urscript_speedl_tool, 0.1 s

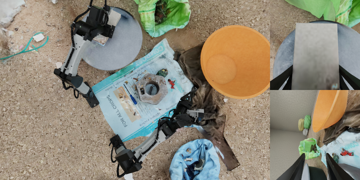R 308 840 66, 55 22 81, 9 94 -32, 52. L -171 823 474, 17 82 55, 91 8 -41, 91. Camera 1121, 0 99 12, 100 0 0

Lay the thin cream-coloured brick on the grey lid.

speedl(in_tool([0.000, 0.000, 0.000, 0.00, 0.00, 0.00]), a=5) # right
rq_move(115) # right
speedl(in_tool([-0.091, 0.005, 0.053, -0.04, -0.22, 0.00]), a=5) # left
rq_move(117) # left
